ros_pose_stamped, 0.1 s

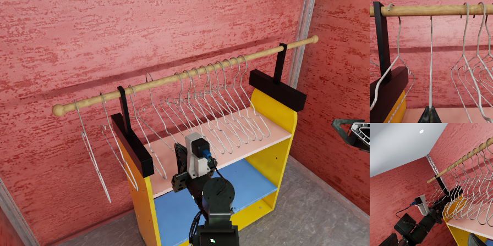R 270 -192 585, 57 73 37, 79 -38 -48, 70. L 452 141 530, 95 2 30, 2 -100 -1, 2. Camera -2 351 952, 73 -37 -57, -47 -88 -3
right_pose: {position: {x: 0.2703, y: -0.1916, z: 0.5846}, orientation: {x: -0.551, y: -0.103, z: -0.620, w: 0.549}}
right_gripper: {position: 0.0699}
left_pose: {position: {x: 0.4525, y: 0.1412, z: 0.5300}, orientation: {x: -0.593, y: -0.003, z: -0.805, w: 0.010}}
left_gripper: {position: 0.0020}

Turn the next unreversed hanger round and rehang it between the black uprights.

right_pose: {position: {x: 0.2697, y: -0.1910, z: 0.5854}, orientation: {x: -0.549, y: -0.106, z: -0.620, w: 0.550}}
right_gripper: {position: 0.0704}
left_pose: {position: {x: 0.4377, y: 0.1479, z: 0.5510}, orientation: {x: -0.564, y: -0.019, z: -0.825, w: 0.005}}
left_gripper: {position: 0.0000}
